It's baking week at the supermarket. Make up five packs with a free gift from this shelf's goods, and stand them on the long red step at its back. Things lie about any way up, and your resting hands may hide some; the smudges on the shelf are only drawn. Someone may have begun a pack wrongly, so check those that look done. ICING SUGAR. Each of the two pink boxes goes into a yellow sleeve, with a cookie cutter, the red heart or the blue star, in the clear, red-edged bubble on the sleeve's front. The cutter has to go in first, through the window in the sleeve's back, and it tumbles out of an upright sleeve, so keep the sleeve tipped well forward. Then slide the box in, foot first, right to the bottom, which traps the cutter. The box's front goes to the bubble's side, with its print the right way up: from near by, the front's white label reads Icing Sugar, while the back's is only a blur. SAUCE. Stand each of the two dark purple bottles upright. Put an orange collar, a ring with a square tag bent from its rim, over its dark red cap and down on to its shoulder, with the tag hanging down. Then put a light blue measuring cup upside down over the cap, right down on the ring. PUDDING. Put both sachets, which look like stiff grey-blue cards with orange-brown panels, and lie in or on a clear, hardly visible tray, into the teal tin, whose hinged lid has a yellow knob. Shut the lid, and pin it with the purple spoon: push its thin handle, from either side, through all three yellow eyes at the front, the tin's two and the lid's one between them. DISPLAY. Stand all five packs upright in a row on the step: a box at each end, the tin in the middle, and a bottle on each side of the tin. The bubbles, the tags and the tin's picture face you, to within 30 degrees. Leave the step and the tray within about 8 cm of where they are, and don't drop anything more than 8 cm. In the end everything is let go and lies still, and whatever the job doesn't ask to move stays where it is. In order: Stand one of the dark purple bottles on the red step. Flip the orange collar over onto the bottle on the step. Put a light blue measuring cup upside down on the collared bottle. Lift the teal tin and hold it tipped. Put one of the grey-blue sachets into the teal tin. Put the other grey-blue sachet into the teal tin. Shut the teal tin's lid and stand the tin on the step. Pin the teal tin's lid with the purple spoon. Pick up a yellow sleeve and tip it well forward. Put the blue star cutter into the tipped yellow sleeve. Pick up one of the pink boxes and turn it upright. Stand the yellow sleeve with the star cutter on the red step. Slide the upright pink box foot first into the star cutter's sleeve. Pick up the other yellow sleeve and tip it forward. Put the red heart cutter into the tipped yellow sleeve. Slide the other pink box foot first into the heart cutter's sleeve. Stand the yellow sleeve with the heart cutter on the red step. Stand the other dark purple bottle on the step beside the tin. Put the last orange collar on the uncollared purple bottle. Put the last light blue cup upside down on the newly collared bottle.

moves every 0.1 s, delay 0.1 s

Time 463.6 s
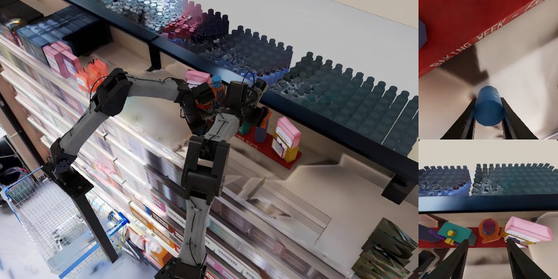C549 R546705458557550565575499434064 L493754471526596509534499406038

L498498502
L498498502
L498498501
L498498501
L498498501
L498498502
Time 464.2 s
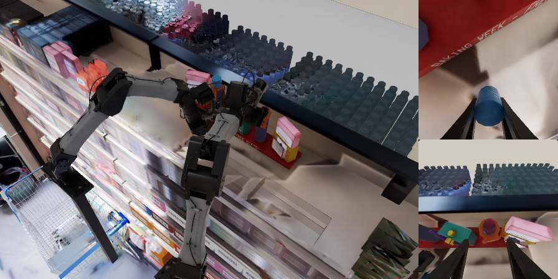C549 R546705458557550565575499434064 L494754471527596509535499406038

L498498501
L498499500
hold
hold
